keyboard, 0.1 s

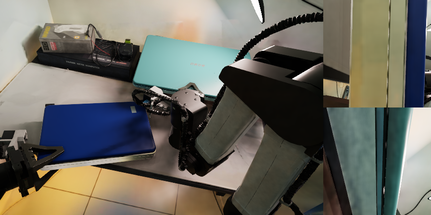R 128 433 446, 21 14 97, 2 -99 14, 28. L -183 492 254, 79 19 58, 12 -98 16, 42. Camera 538, 8 75 65, 99 -11 0

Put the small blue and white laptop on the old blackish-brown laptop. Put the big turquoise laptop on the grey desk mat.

R> r1 s1 x28 L> d1 r2 s3 k1 x42
